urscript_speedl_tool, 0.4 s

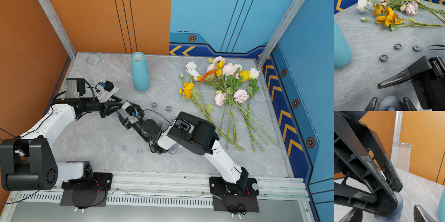R -180 713 441, -69 -15 71, 72 -12 68, 59. L -186 684 442, 80 47 37, 46 -7 -89, 29. Camera 837, 2 86 51, 100 -2 0

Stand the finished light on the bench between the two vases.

speedl(in_tool([0.000, 0.007, -0.068, 0.07, -0.17, 0.03]), a=5) # right
rq_move(93) # right
speedl(in_tool([0.033, -0.026, -0.014, 0.23, -0.02, -0.13]), a=5) # left
rq_move(212) # left
